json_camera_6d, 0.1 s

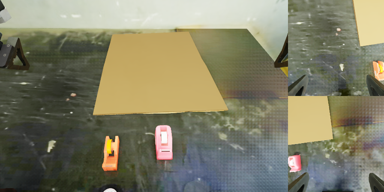R 351 -70 374, 0 29 96, 100 9 -3, 94. L -324 -76 390, 3 27 96, 99 10 -6, 94. Camera 515, -1 -68 -73
{"right": {"position": [0.351, -0.070, 0.374], "rotation": [0.094, -0.952, 0.291, 0.996, 0.090, -0.028], "gripper": 0.094}, "left": {"position": [-0.324, -0.076, 0.390], "rotation": [0.113, -0.957, 0.265, 0.993, 0.102, -0.057], "gripper": 0.094}}

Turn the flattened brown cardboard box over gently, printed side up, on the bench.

{"right": {"position": [0.310, -0.067, 0.393], "rotation": [0.307, -0.924, 0.229, 0.948, 0.317, 0.006], "gripper": 0.094}, "left": {"position": [-0.285, -0.074, 0.402], "rotation": [0.390, -0.915, 0.105, 0.921, 0.386, -0.056], "gripper": 0.094}}
